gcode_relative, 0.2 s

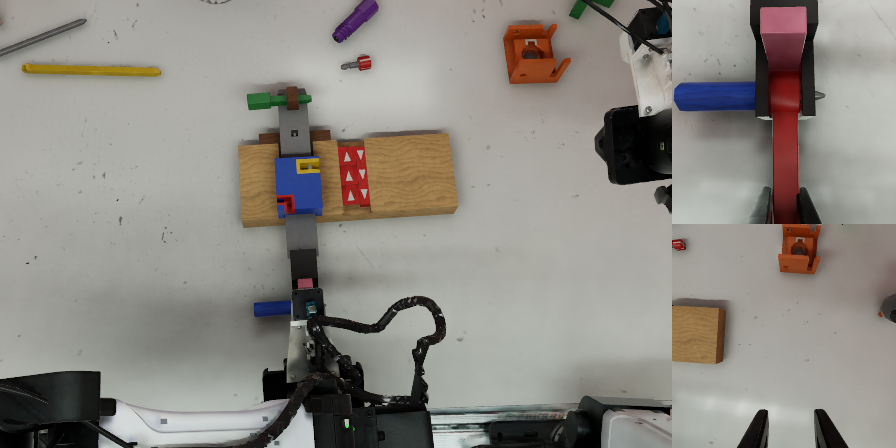R 292 -314 202, 41 6 -91, 13 -99 0, 30. L 104 -6 22, 53 4 -85, 5 -100 -1, 13. Camera 0 0 854, 31 -5 -95, -3 -100 4

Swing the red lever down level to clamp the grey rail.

T1 G91 G1 X0.0 Y0.0 Z0.0 A0.0 B0.0 C0.0 S29.9
T2 G91 G1 X-0.7 Y-1.6 Z0.5 A-0.4 B0.3 C0.0 S33.2
